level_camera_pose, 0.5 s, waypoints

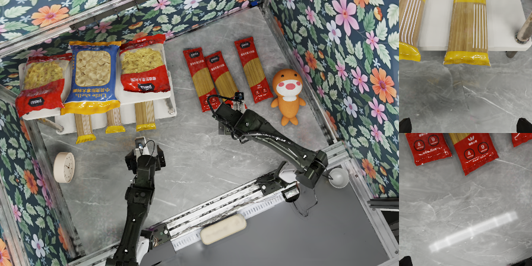R 135 1306 279, 0 97 24, 100 1 -1, 94. L -208 1364 192, -12 66 74, 99 1 16, 95. Camera 1524, 0 98 19, 100 0 0
R534826320500597524600501499094 L448841298488566574599501516095

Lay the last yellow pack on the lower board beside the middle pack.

R534826320500597524600500499095 L448842297487568572599502516094
